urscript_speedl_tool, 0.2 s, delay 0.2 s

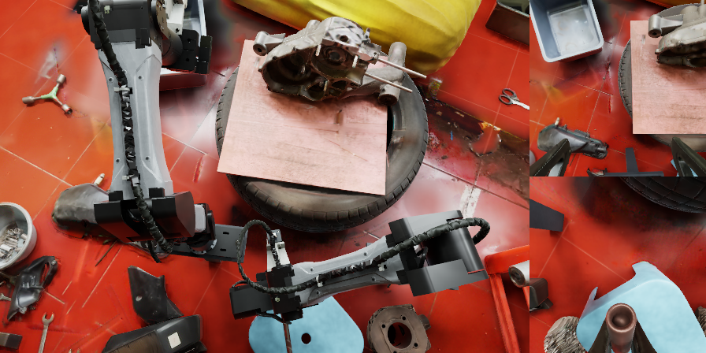R 33 843 68, -3 98 21, 99 0 15, 18. L -155 532 444, 7 87 49, 99 0 -14, 93. Camera 1066, 0 93 36, 100 0 0

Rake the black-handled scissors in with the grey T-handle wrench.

speedl(in_tool([-0.136, -0.005, -0.124, 0.00, -0.60, 0.01]), a=5) # right
rq_move(218) # right
speedl(in_tool([0.000, 0.000, 0.000, 0.00, 0.00, 0.00]), a=5) # left
rq_move(0) # left
